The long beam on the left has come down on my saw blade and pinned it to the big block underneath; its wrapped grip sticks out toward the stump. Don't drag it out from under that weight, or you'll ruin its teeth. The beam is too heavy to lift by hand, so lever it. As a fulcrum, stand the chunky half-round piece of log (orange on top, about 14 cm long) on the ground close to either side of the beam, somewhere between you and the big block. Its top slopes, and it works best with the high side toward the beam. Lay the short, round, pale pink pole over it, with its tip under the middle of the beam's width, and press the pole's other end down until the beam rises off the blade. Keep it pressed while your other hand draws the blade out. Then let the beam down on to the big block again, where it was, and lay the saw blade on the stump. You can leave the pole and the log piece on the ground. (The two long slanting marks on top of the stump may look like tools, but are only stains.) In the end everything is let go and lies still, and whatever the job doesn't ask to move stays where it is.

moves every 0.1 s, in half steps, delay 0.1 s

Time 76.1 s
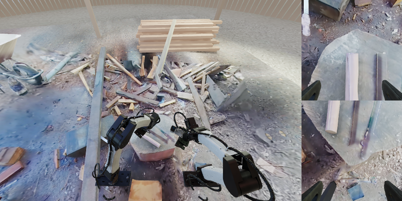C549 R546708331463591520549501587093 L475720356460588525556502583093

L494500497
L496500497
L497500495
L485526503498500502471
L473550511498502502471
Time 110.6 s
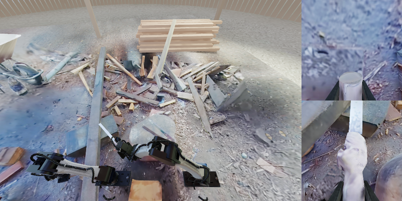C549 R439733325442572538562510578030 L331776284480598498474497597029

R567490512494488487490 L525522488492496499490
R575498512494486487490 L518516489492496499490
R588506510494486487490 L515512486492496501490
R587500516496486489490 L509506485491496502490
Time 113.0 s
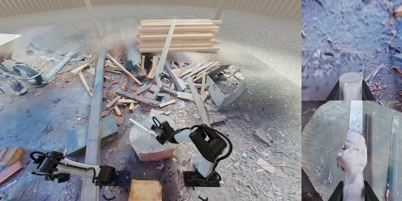C549 R512724345452582531554500584030 L331771283467594494472496596029

R569516480485478493490 L474466489489500514490
R583516481483478495490 L474466489489500514490
R587526481485480495490 L474466489489500514490
R574532475483480495490 L474466489489500514490
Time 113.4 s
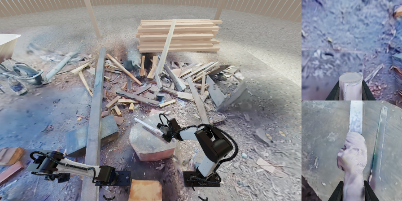C549 R522723348454584530552498585030 L331771283467594494472496596029

R549534468482478497490 L474466489489500514490
R529542465484480501490 L474466489489500514490
R517550464483482503490 L474466489490500512490
R513556464481486503490 L473468491490500512490
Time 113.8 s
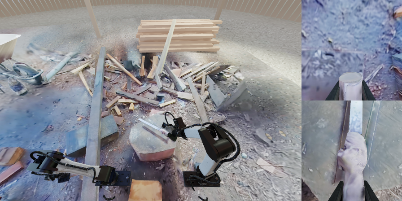C549 R531725349456585529549496587030 L331770283466594493472497596029

R506556469483488505490 L474472495494502511490
R501550474485490505490 L476476498496502509490
R496546475487490506490 L478476500496502509490
R496544477486490508490 L478476498496502509490
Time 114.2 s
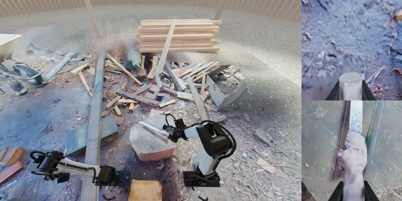C549 R533730348456586526547497588030 L330770282465593490472499596029

R496538475486492508490 L478478498496502509490
R497538473484492507490 L478478498497502508490
R497540473485492505490 L478478500497502508490
R497540473485492505490 L478478498497502508490
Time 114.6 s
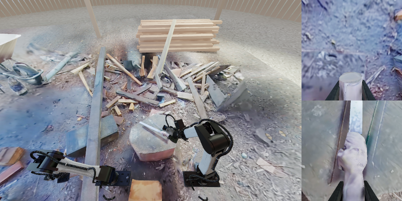C549 R533732348456586526547497588030 L330769282465593490472499596029

R497536471485492505490 L478478500497502508490
R497530471485492505490 L478478498497502508490
R497528471485492505490 L478478500497502508490
R497528471483492505490 L478478498497502508490
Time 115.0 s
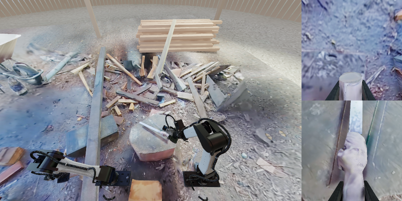C549 R533733348456586527547497588030 L330769282465593490472499596029

R498530469483492505490 L478478500497502508490
R498528469483492505490 L478478500497502508490
R498530469483492505490 L478478498497502508490
R498528469483492505490 L478478498497502508490
R498528469483492505490 L478478498497502508490
R497528471483492505490 L478478500497502508490
R497528471483494505490 L478478500497502508490
R497528471483494505490 L480480500499502508490
R497528471483492505490 L480480500499502508490
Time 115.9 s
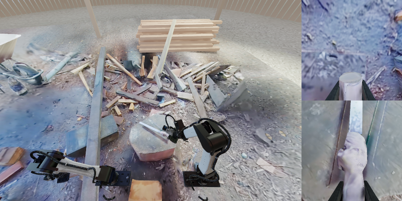C549 R533733348456586527546497588030 L330769281464593489472500596029

R498528469483494505490 L480480500499502508490
R498528469483494505490 L480480500499502508490
R497528471483494505490 L479480502499502508490
R498528469483492505490 L479480502501502508490
R498528469483494505490 L481482503501500506490
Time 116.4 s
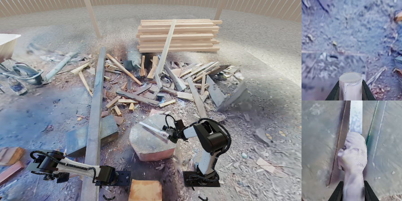C549 R533733348456586527546497588030 L330769281464592488473501596029

R497528471483494505490 L483484505503500507490
R497528471483494505490 L485484505503500507490
R498528469483494505490 L485484505503500507490
R498528469483492505490 L485484505503500507490
R497528471483494505490 L485486505503500505490
R498528469483494505490 L485486505503500505490
R498528469483494505490 L485486505
R498530469483492505490 L487488506
R497528471483494505490 L487488506
R498528469483494505490 L487488506
R497528471483494505490 L487488506
R497528471483494505490 L487488506
R497528471483494505490 L487488506
R497528471483494505490 L489492504
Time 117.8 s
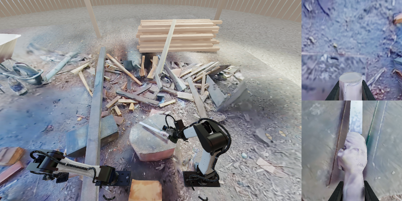C549 R533733348456586527546497588030 L329768281463592488473501596029

R498528469483494505490 L491494504
R499524473485494505490 L493498505
R499514482491494504490 L493498505
R499508486493496505490 L493498503
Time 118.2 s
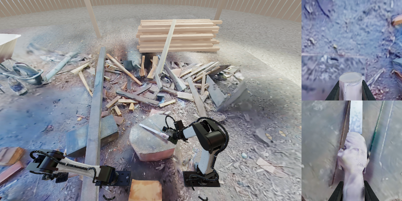C549 R533736346455586523546501589030 L328767281462592488473501596029

R499508486493496503490 L493498505
R499508486493496503490 L493498505
R501510486493496503490 L493498503
R501510486493496503490 L493498503
R501510486493496503490 L493498505
R501510486491496502490 L493498505
R501510486491498502490 L493498505
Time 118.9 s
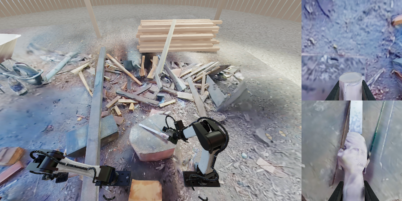C549 R532736346453586522545501589030 L328767281462592488473501596029

R500508488494498501490 L493498505
R500504490 L493498503
R500504490 L493498503
R500504490 L495498503
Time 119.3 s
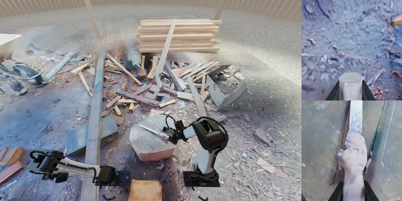C549 R532736346453586521545502589030 L328767281462592488473501596029

R500506490 L497498504
R500504490 L497500504
R500504490 L497498504
R500504490 L497500504
R500504490 L497500504
R500506490 L497500504
R500506490 L497500504
R502506490 L497500504
R501504492 L497500504
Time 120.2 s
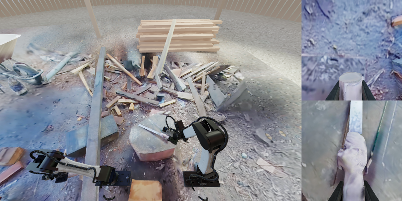C549 R532736346453586521544502590030 L328767281462592488473501596029

R501504492 L497500504
R501504492
R501504492
R501504492 L504502501
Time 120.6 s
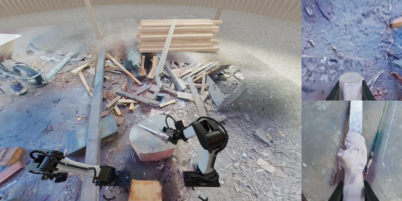C549 R532736346453586521544503590030 L327767281461591488473501596029

R501504492 L504502501
R501504494 L504502501
R501502496
hold
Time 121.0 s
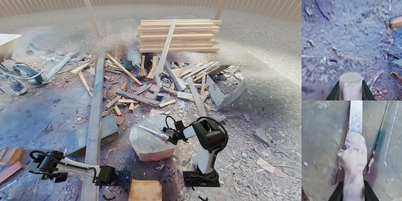C549 R532737345453586519544504590030 L327767281461591489473500596029

hold
R500496502502500500514 L487486495499500506490
R501492506 L469472490496500511490
R501488506504502501508 L448456484495500517490
R501486508 L430442483494500521490
R502484509504502499506 L425440468494500519490
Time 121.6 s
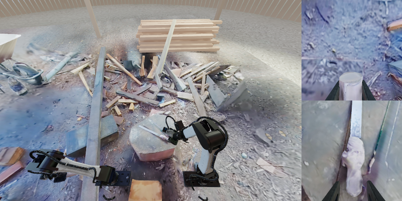C549 R532737345453586519544504590039 L323764282457590489473499596029

R502480509504502499508 L428444450493500515490
R502472509504502499517 L451460422495500507490
R502464511506502499513 L481482407494500497490
R502462513506502501507 L506500424496502491490
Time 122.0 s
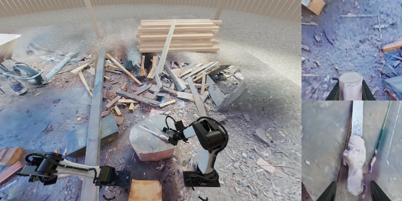C549 R532736344453586518544505590055 L313757275450586487472498596029

R504454513506502501500 L519514428497506485490
R506446509 L523518433499508484490
R506434511506502499500 L526520425501508484490
R508416512508502499500 L528528416501506484490
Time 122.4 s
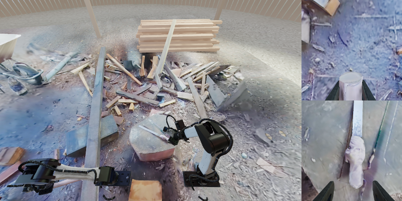C549 R533731343453586519544505590058 L314757261455588486470499595029

R510404510506500499500 L534540413501506482490
R511412508 L533542433501508482490
R514410503 L535562456501510484490
R515410495 L542584473501510482490
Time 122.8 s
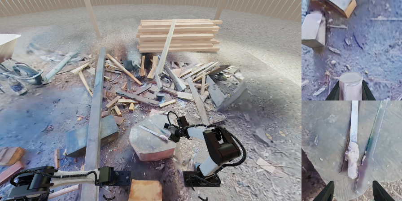C549 R534720345452585521544502590058 L315756248456589486469500595029

R516418493 L545594486502508480490
R513410494 L544606494503506482490
R516406493 L537606497503506486490
R514416492 L531594500501504492490
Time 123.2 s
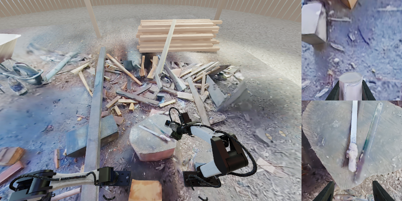C549 R535709344452586520544503590058 L318764246461591487471501596029

R511438494 L529598499501504494490
R508466491 L527598499
R507480493 L523590498
R504478501 L525586498
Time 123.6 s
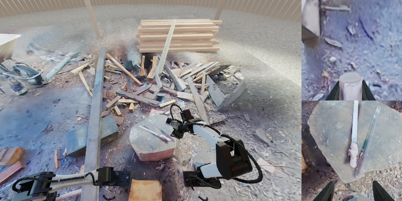C549 R537703343453586519544505590058 L320775246462592488472501596029

R503476507506502501500 L523576498
R502476509508502501500 L521572498
R502476511508502501500 L523566498
R502476511508502501500 L527564499
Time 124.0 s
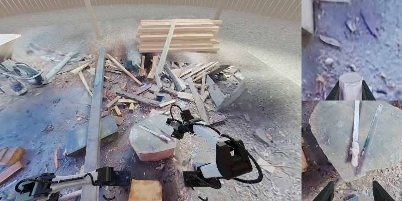C549 R537703342453586518544505590058 L320779246461591488472500596029

R502476509508502501500 L527562499499502494490
R502476509508502501500 L527562499499502494490
R502476509508502499500 L529558499499502494490
R502476509508502499500 L529558499499502494490
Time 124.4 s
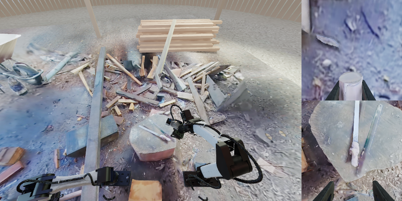C549 R537703343453586518544505590058 L320783246461591488472500596029

R502476509508502499500 L531560500499502494490
R502476509508502499500 L529558499499502494490
R502476509508502499500 L531554500499502494490
R502478509506502499500 L531548500499502492490
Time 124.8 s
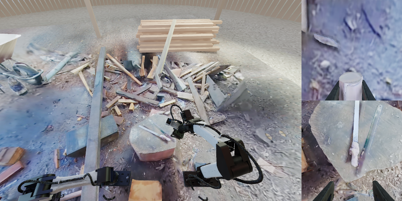C549 R537702343452586519544504590058 L320785246461591488472500596029

R502484509 L529546499499502494490
R502492509 L529546499499502494490
R503498505 L533546500499502492490
R503498505 L533548500499502492490
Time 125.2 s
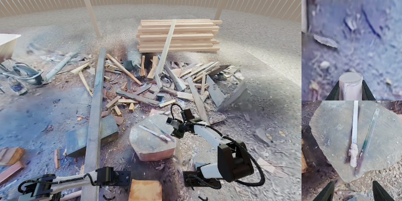C549 R537700343452585520544503590058 L320784246460591488472500596029

R503498505 L533548500499502492490
R503498505 L533548500499502492490
R503498505 L535548500499502492490
R503498505 L535548500499502492490
R503498505 L533542500499502492490
R503498505 L527534499499502494490
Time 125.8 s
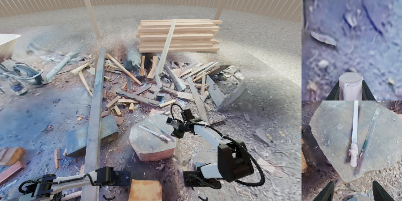C549 R537700343452585520544503590058 L321787247461591488472501596029

R503498505 L523530498499502494490
R501498504 L523530498
L523530498
L523530498
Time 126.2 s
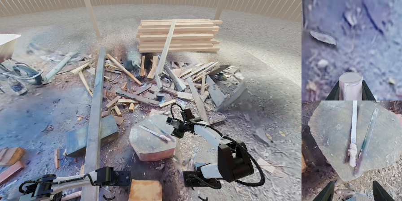C549 R537700344453586521544502590058 L321787246461591488472501596029

L525530498
L523526498
L517518497
L514514499
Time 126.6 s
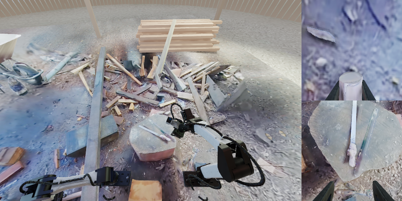C549 R537700344453586521544502590058 L322788247462592488473501596029

L514514499
L514514499
L514514499
L514514499
L514514499
L508502499500500498514
L504490503
L504486503500500500508
L501482504
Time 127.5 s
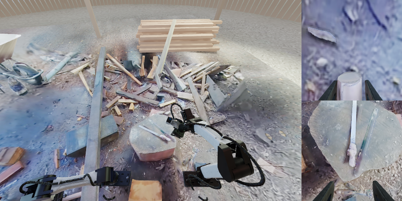C549 R537700344453586521544502590058 L322788246462592488473501596040

L501480504500500500506
L495474505500500502508
L491470502500500502517
L489466502500500502513
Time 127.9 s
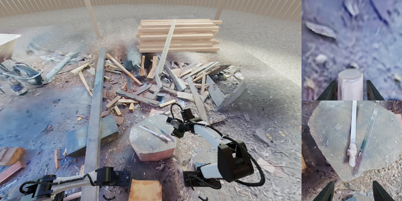C549 R537700344453586521544502590058 L324789247463592488473501596048

L487450502499500504507
L489438502
L489408504
L480378500499500508500
